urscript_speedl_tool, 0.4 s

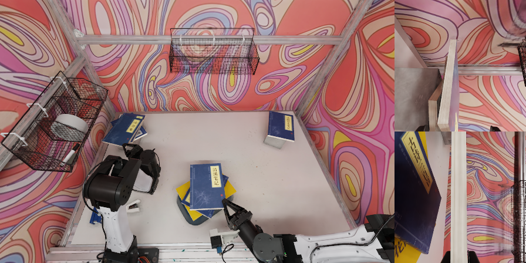R 99 636 201, -54 12 83, -6 -99 11, 12. L -319 676 452, -78 4 62, -3 -100 2, 50. Camera 798, 0 77 64, 100 0 0

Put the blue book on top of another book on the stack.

speedl(in_tool([-0.002, -0.069, 0.010, 0.01, 0.01, -0.01]), a=5) # right
rq_move(255) # right
speedl(in_tool([-0.017, -0.025, 0.073, -0.02, 0.08, -0.01]), a=5) # left
rq_move(117) # left
